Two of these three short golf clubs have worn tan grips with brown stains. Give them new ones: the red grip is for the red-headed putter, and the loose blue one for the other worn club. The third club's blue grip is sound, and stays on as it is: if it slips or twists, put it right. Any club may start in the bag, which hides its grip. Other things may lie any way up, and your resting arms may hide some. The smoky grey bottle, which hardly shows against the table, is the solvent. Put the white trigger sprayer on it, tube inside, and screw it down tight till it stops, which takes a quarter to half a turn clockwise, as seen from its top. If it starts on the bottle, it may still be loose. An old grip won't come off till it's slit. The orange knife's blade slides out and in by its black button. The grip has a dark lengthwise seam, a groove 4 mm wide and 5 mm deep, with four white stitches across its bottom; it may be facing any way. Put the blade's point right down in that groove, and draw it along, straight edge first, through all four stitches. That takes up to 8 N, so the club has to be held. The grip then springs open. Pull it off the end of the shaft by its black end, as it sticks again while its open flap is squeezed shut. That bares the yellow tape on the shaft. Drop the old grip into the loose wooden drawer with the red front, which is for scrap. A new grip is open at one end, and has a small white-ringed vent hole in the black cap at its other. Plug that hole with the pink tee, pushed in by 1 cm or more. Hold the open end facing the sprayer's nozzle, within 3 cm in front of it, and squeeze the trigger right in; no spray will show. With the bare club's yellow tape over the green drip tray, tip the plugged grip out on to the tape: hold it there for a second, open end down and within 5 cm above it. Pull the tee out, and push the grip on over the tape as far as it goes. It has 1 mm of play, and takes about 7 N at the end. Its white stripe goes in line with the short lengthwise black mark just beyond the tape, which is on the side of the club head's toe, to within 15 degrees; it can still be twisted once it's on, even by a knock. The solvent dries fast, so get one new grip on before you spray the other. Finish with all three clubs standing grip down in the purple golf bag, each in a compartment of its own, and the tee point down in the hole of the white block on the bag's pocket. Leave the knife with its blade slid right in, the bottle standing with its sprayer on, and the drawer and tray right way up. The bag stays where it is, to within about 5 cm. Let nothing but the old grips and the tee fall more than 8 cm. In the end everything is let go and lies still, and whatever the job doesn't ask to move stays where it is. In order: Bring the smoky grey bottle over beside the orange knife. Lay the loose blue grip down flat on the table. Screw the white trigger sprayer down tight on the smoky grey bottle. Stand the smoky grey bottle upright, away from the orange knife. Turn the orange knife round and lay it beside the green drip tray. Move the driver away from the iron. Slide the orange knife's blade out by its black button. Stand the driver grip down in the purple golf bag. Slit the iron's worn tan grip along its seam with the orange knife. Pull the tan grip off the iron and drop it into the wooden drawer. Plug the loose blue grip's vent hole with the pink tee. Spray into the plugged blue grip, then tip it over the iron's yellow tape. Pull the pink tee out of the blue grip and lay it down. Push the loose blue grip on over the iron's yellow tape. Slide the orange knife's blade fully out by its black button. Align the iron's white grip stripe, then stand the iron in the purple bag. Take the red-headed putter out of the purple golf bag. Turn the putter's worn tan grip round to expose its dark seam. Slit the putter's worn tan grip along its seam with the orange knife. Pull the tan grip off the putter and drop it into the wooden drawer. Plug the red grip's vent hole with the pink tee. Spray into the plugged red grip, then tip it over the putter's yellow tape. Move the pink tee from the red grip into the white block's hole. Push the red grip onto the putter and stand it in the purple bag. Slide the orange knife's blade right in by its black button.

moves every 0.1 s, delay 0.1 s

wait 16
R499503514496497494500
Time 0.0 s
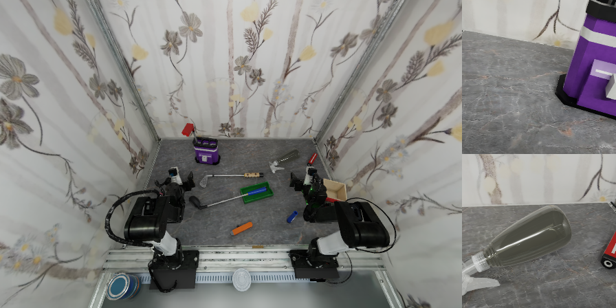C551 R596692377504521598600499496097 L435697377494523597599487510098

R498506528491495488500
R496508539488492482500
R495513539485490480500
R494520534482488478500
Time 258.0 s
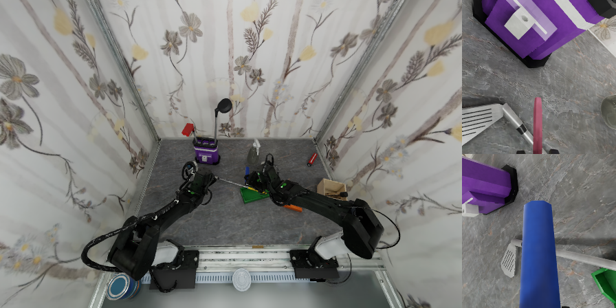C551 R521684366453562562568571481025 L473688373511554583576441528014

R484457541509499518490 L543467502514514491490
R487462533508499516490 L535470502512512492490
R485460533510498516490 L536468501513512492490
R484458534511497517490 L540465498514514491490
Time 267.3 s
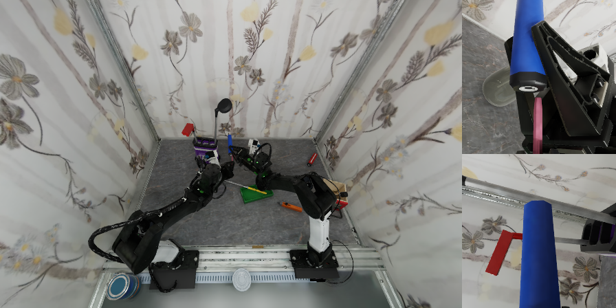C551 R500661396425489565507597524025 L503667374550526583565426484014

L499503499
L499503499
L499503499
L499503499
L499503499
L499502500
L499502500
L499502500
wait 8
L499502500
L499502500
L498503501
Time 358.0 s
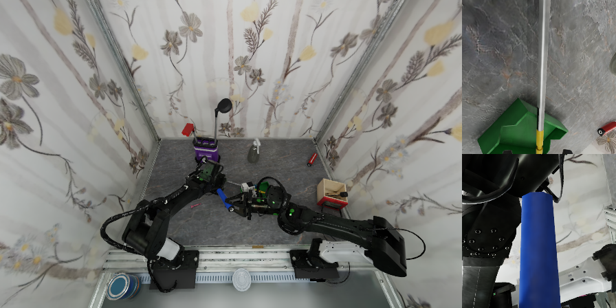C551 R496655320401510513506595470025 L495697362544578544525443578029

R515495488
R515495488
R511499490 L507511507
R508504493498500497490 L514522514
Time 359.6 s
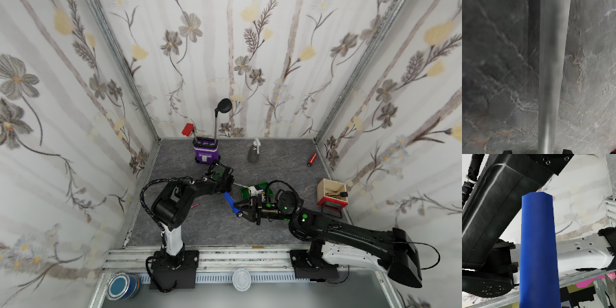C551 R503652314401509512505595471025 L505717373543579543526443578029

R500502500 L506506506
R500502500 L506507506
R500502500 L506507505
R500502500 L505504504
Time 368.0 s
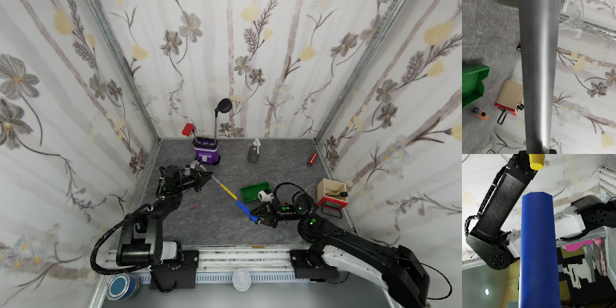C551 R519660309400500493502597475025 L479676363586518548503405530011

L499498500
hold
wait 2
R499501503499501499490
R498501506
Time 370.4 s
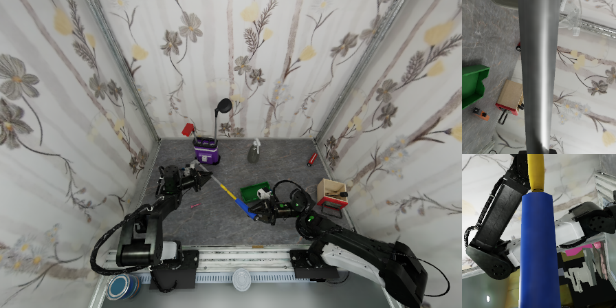C551 R517661313400503495504596473025 L479676363586518548503404529011

hold
R499499501
R499500502
R498500503
R497501503
R497500503
R497498503502500502490
R497498503503500502490
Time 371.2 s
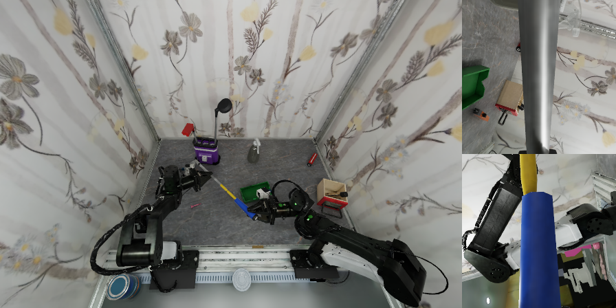C551 R517662313400504495505596472025 L478676364585518549503404529011

R497498503502500502490 L502500500
R497499504 L502500500
R497499504 L502500500
R498499503 L503500499
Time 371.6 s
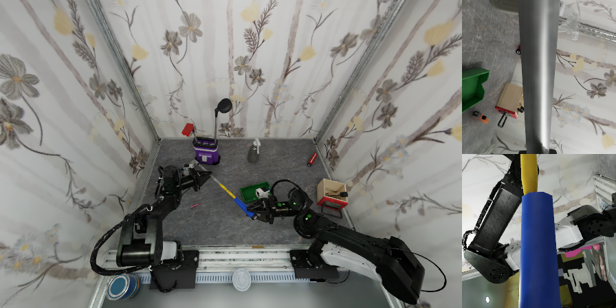C551 R516662314400503495504596473025 L477676364585518550503404529011

R499499503 L503500498
R499498503 L503500498
R499498503 L503500498
R499498503 L503500498
R499499503 L504500498
R499499503 L504500498
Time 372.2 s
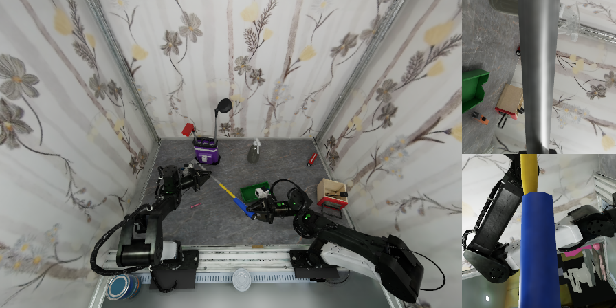C551 R516662314400503494504596473025 L477676364585518550503404529011

R499498503 L503500498
R500498503 L503500498
R500499503 L504500498
R500499503 L504500498
R500499503 L504500498
R500499503 L503500498
R499498504 L504500498
R499498505501500501490 L503500498
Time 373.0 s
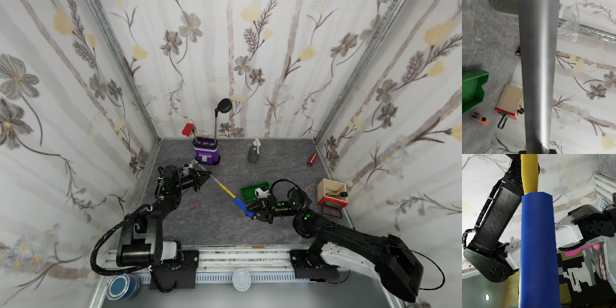C551 R516662314400503494504596473025 L477676364584518551503404528011

R499498506 L504500498
R499498506 L504500497
R499497506 L505499496499503499490
R498497507501500500490 L505499496499503499490
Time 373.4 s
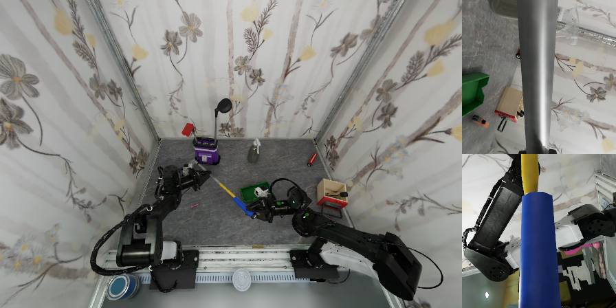C551 R515662315400502492504596474025 L477676365584518552503404528011

R498497507 L505499496499503499490
R499498506 L505499495499504499490
R499499505 L506499494500504499490
R500499505 L506499494500505499490
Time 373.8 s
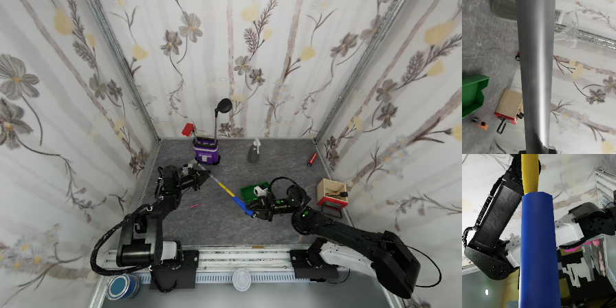C551 R515661315400502491505596474025 L476676365583518553503404529011

R500499505 L506499494500505499490
R500499505 L506499494499505499490
R499499505 L506499494499505499490
R499499504 L506499494499505499490
R500499504 L506500494499505499490
R500500504 L506500494499505499490
R500500504 L506500494499504499490
R500500504 L506500494499504499490
R500500504 L506500494499504499490
R499499505 L506500494499504499490
R498499506 L506500494499504499490
R498498507 L506500494499504499490
R497498507499503499490 L506500494499504499490
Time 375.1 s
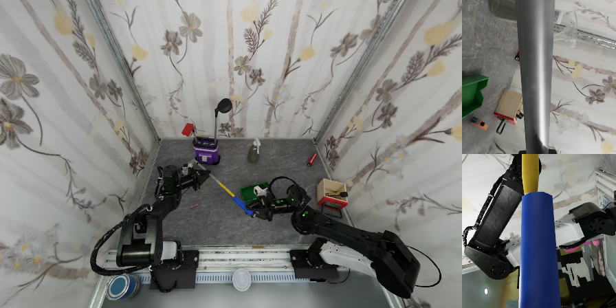C551 R515661315401502490505597474025 L476676365583518553503404529011

R497498508499503499490 L506500494499504499490
R497498509499504499490 L506500494500504499490
R497500509499504499490 L506500494500505500490
R497500509499504499490 L506500494501505500490
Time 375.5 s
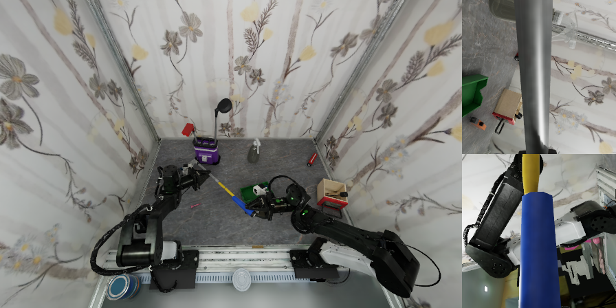C551 R515660315401502489505597474025 L476676366583518553502405530011

R498501509499504499490 L506500494501505500490
R498502509499504499490 L506501493501505500490
R498502509499504499490 L507501493501505500490
R498502509499504499490 L507501493501505500490
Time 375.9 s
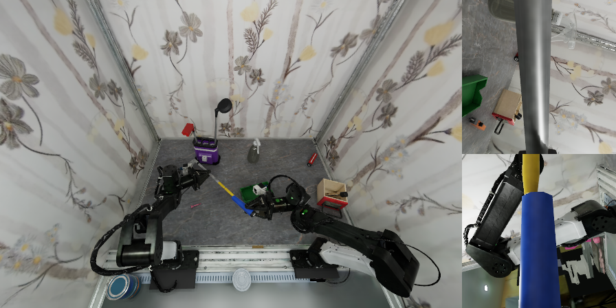C551 R514660315401502489505597474025 L476676366583518553502405530011

R499502509499505499490 L506501493501505500490
R499502509499505499490 L507501493501505500490
R499503509499505499490 L507501493501505500490
R499503509499505499490 L507501493501505500490
R499503509499505499490 L507501493501505500490
R499503509499505499490 L507501493501505500490
R499503509499505499490 L506501493501505500490
R498502509499505498490 L506501493501505500490
R498501509498506498490 L506501493500505500490
R497500509498506498490 L506501493500505500490
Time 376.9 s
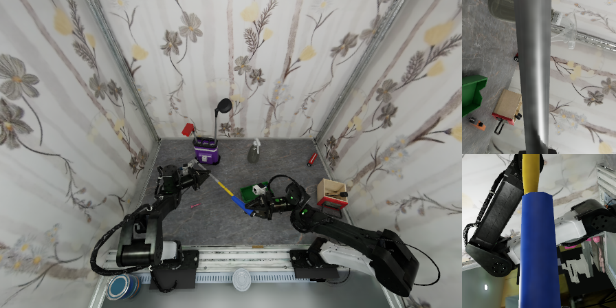C551 R514659315401502488505596474025 L476676366583518553502405530011

R497499509498506498490 L506501493501505500490
R496499509498506498490 L506501493500505500490
R496498509498507498490 L506501493500505500490
R496498509498507498490 L506501493500505500490
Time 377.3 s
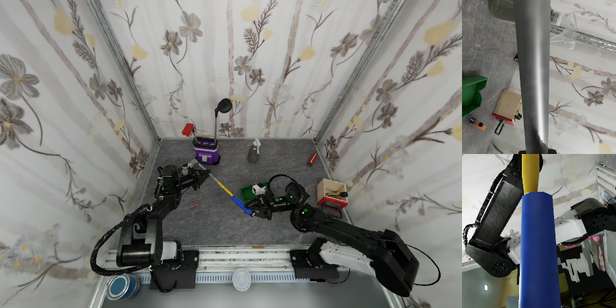C551 R514659315401503488506596473025 L476676366583518553502405530011

R496498510499508498490 L506501493501505500490
R496497510499508498490 L506501493500505500490
R496497511499508498490 L506501493500505500490
R496497511500508499490 L507501493500505500490
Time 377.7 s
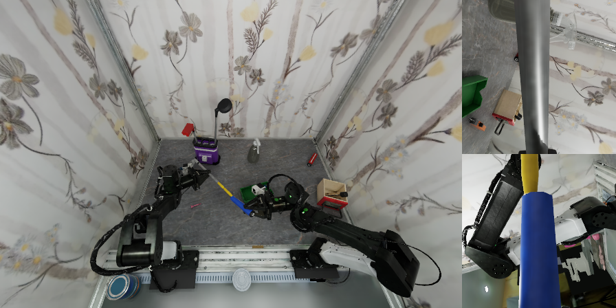C551 R513658315401505487508595471025 L476676366583518553502404530011

R497498511500508499490 L506501493500505500490
R498499512501508499490 L506501493500505500490
R498499512501508500490 L506501493500505500490
R498499512501508500490 L506501493500505500490
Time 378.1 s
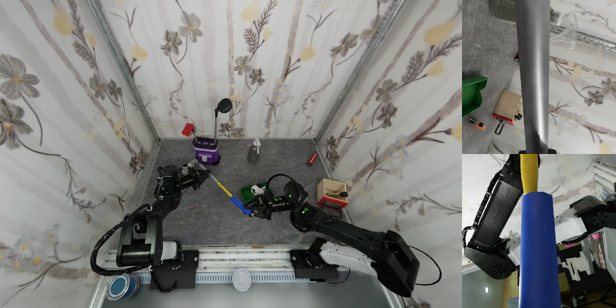C551 R513658315401505487509595471025 L476676366583518553502405530011

R498499512501508500490 L506501493501505500490
R498499512501508500490 L506501493501505500490
R498499512501508500490 L506501493501505500490
R498499512501508500490 L506501493501505500490
R498499512501508500490 L506501493500505500490
R498499512501508500490 L506501493501505500490
R498499512501508500490 L506501493501505500490
R498499512501508500490 L506501493500505500490
R497498512501509500490 L506501493500505500490
R496498511501509499490 L506501493501505500490
R495498511501510499490 L506501493501505500490
R495498511501510499490 L506501493500505500490
R495498511501510499490 L506501493500505500490
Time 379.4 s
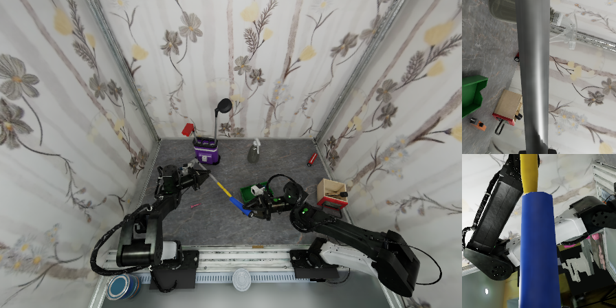C551 R512658314401506488509595471025 L476676366583518553502404530011

R495498511501510500490 L506501493500505500490
R496497512501511500490 L506500493500505499490
R496497512501511500490 L506500493500505499490
R497497513501511500490 L506500493500505499490
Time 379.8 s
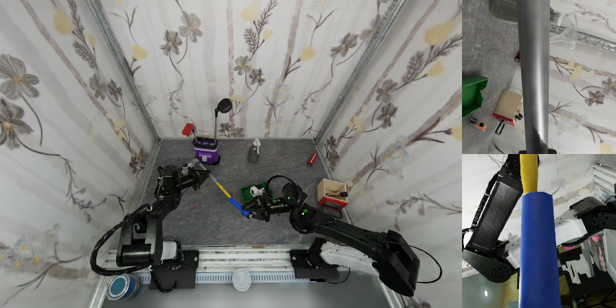C551 R511658313401506489509595471025 L476676366583518553502404530011

R498497513501510500490 L506500493500505499490
R499498514501509500490 L506500493500505499490
R499498514500509500490 L506500493500505499490
R499498514500509500490 L507500493500505499490
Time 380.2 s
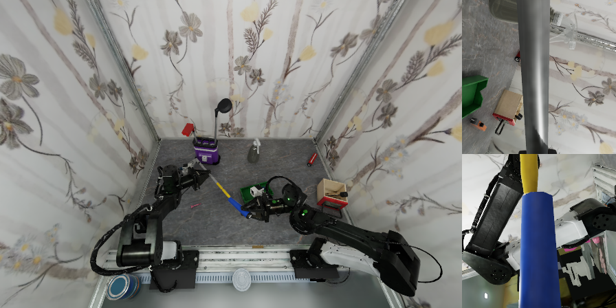C551 R510658313401506490509595471025 L476676366583518553502405530011

R499498514500509500490 L506500493500505499490
R499498514501509500490 L506500493500505499490
R499498514500509500490 L506500493500505499490
R499498514501509500490 L506500493500505500490
R499498514501509500490 L506500493500505499490
R499498514500509500490 L506501493500505499490
R499498514501509500490 L506500493501505499490
R499498514501509500490 L506500493501505499490
R498498513501510500490 L506500493500505499490
R497498513500510500490 L506501493500505499490
R496498512500510499490 L506501493500505500490
R496498512500510499490 L506501493500505500490
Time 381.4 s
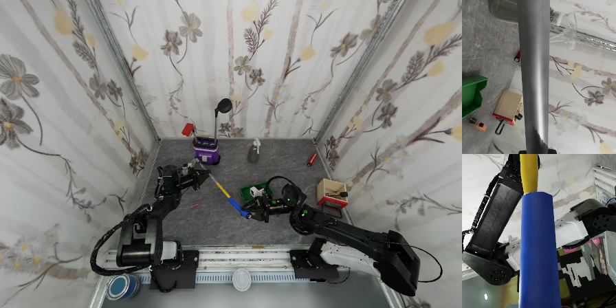C551 R510658313401506491509595471025 L476676366583518553502404529011

R496498512500511499490 L506501493500505499490
R497498512501511500490 L506501493500505499490
R497498513501511500490 L506501493500505499490
R497498513500511500490 L506501493500505499490
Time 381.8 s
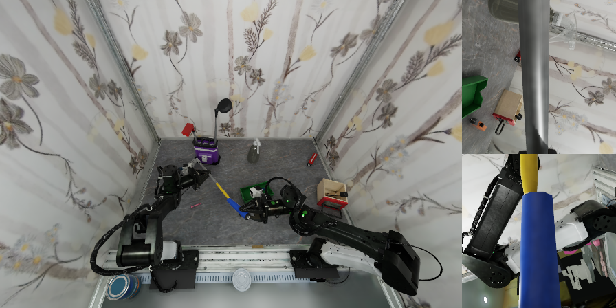C551 R509658312401507492509595471025 L476676366583518553502404529011

R497498512500511499490 L506501493500505499490
R497498512500511499490 L506501493500505499490
R498498513500510499490 L506501493500505500490
R499498513500510500490 L506501493500505500490
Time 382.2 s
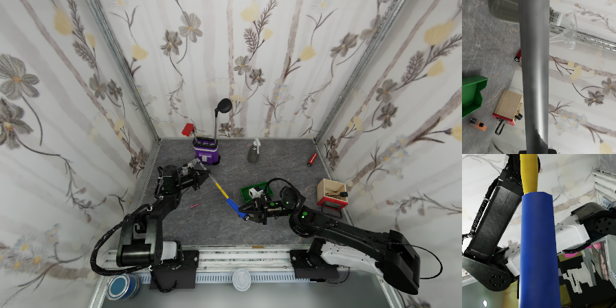C551 R508658312400508494509595471025 L476676366583518553502404529011

R499499514500509500490 L506501493500505499490
R500499514500509500490 L506501493500505499490
R500499514500509500490 L506501493500505499490
R500499514500509500490 L506501493500505499490
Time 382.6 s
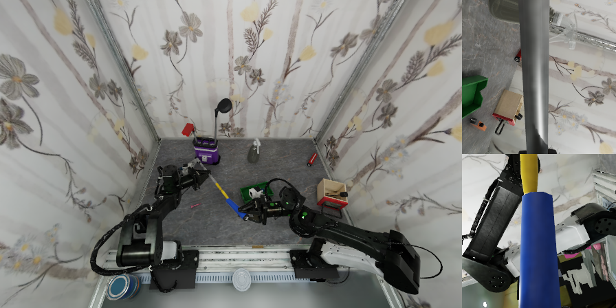C551 R508657311400508494509595471025 L476676366583518553502405530011

R500499514500509500490 L506501493500505500490
R500499514500509500490 L506501493500505500490
R500499514500509500490 L506501493500505499490
R500499514500509500490 L506500493500505499490
R500499514500509500490 L506500493500505499490
R500499514500509500490 L506500493500505499490
R500499514500509500490 L506501493500505499490
R502498512500509500490 L506500493500505499490
R503497509500509500490 L506500493500505499490
R505496507500509500490 L506500493500505500490
R505496507500509500490 L506500493500505500490
R504498507500508500490 L504500494500504499490
R503498505500505501490 L498501498
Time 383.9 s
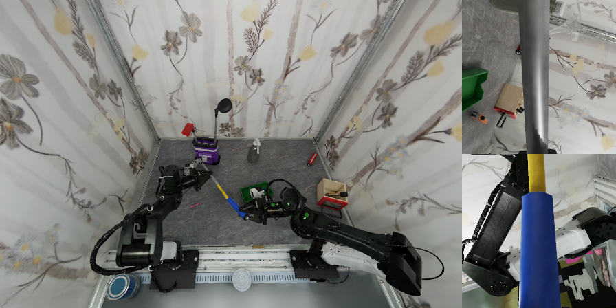C551 R508657312400509499509595470025 L479676364585518549503405530011

R504497504500504501490 L495501500
R504497503500504501490 L495501501
R504497503500504501490 L495501501
R503497503501503501490 L495501501
R503497503501503501490 L495501501
R503497503501503501490 L494501501
R503497503500503501490 L495501501
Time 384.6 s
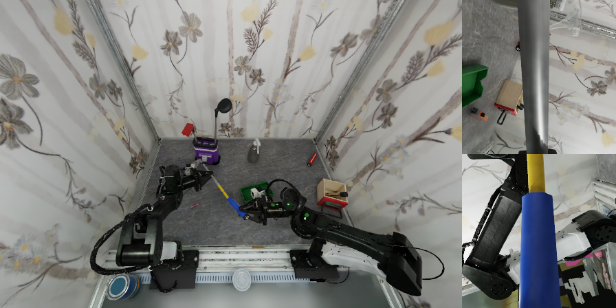C551 R508657312400509499509595470025 L480675364586518548503404529011

R503497503501503501490 L495502501
R503497503501503501490 L496502500
R503497503501503501490 L496502501
R503497503501503501490 L496502501
R503497503501503501490 L495502501
R503497503501503501490 L495502501
R503497502501503501490 L495502501
R502498502 L496503501
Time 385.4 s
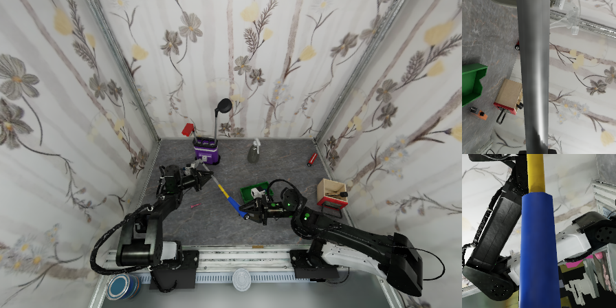C551 R509657313400509501508595470025 L480675364586517548503405530011

R501498501 L496502501
L496503501
L495503501
R501498497500502501490 L495503501
R501498494500503501490 L495503501
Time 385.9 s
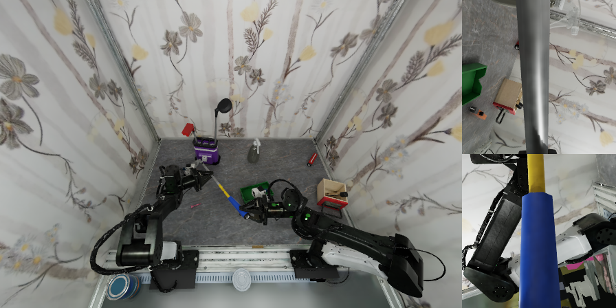C551 R509657313400509502508595470025 L480675364586517548502405530011

R502497492500503501490 L496503501
R502498491500503501490 L495503502
R502498491500503501490 L494503503501497502490
R501498490499503500490 L494504504501497502490
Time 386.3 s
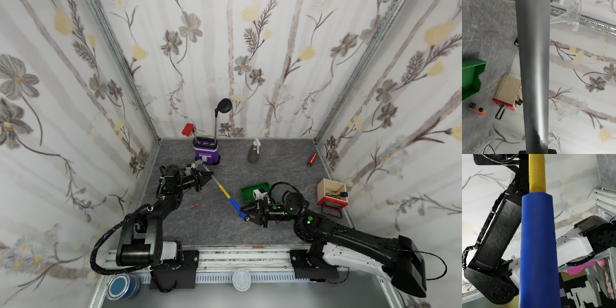C551 R509656311401509507507595471025 L480675363587517546502405530011

R501499492 L494504504501497502490
R501499494 L493504504501496502490
R500500496 L493504505501496502490
R500500496 L493504505501496502490
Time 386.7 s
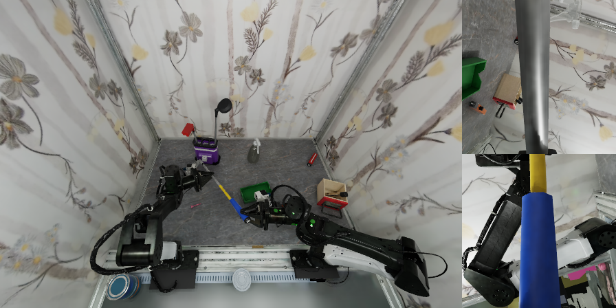C551 R510656310401510510507595471025 L480675362587516546502405530011

R500500496 L493504505501496502490
R500500496 L493504505501496502490
R500500496 L493504505501496502490
R500500496 L494504504501496502490
R500500496 L494504504501496502490
R500499496 L494504504501497502490
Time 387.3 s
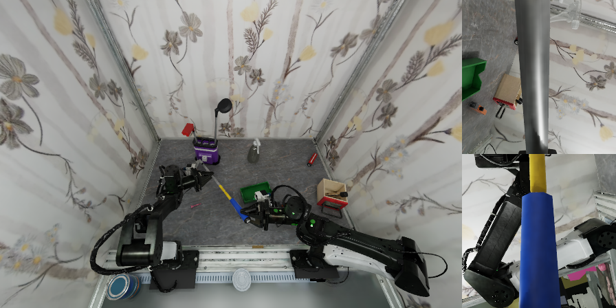C551 R510656310401510510507595470025 L480675363587516546503404529011

R500499496 L494504504500497502490
R499499496 L495504504500497501490
R499499496 L495504504500497501490
R499498496 L496504503500497501490
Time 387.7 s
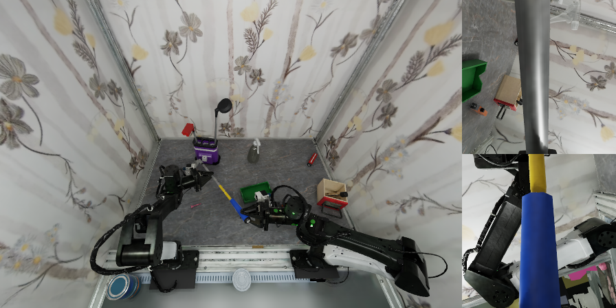C551 R510656310401510510507595469025 L480675363587517546503404529011

R500498496 L496504503500497501490
R500499496 L496504503500497501490
R500498496 L496504503500497501490
R499498496 L496504503500497501490
R499498496 L496503503500497501490
R499498496 L496503503500497501490
R499498496501498501490 L497502503
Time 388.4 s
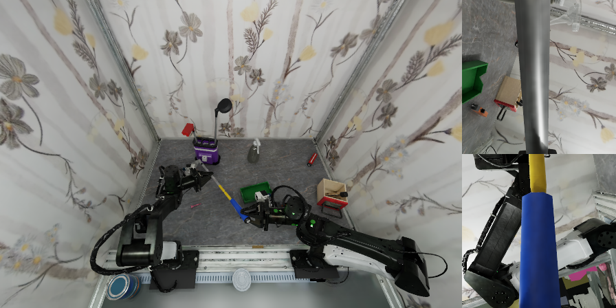C551 R510656310401511510507595469025 L479675363587517547503404529011

R499498496501497502490 L498501503
R499498496501497502490 L498501503
R499497496501497502490 L498501503
R499497496501497502490 L498501502
R499496496501497502490 L498501502
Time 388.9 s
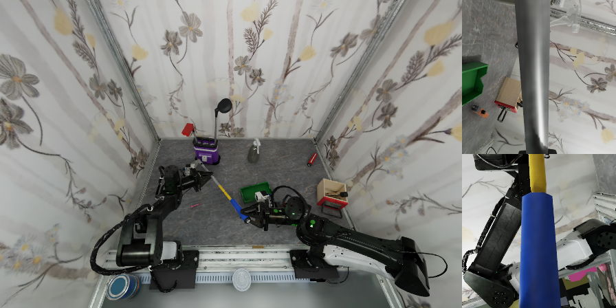C551 R510657310401511511507595469025 L479676363586517547503404529011

R499497496501497502490 L499501502
R499497496501497501490 L499501502
R499497496501497502490 L499501502
R499496496501497502490 L499501502
R499496496501497502490 L499501502
R499496496501497502490 L499501502
R499496495501497502490 L499501502
R499496495501497502490
R499496495501497502490
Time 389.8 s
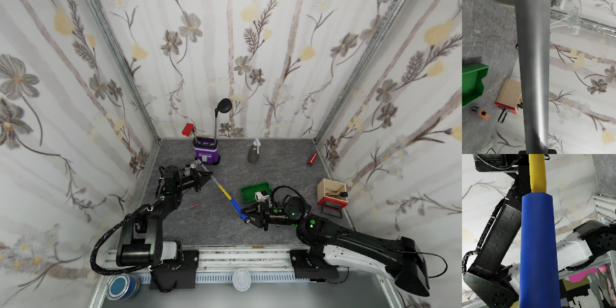C551 R510657310401511511507595469025 L479676363586517548503404529011

R499496495501497502490
R499496495501497502490
R499496495501497502490
R499496495501497502490
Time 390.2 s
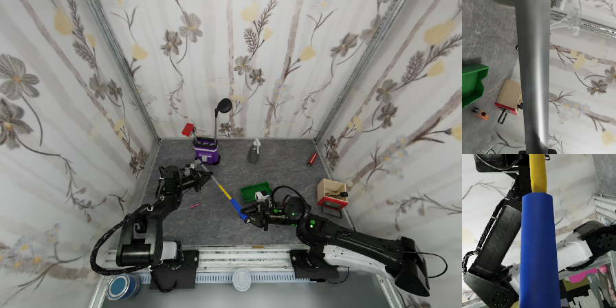C551 R510656310401510511506595470025 L479676363586517549503404528011

R499497495501497501490
R499505495499497498490
R498510496498497496490
R498512496497497495490
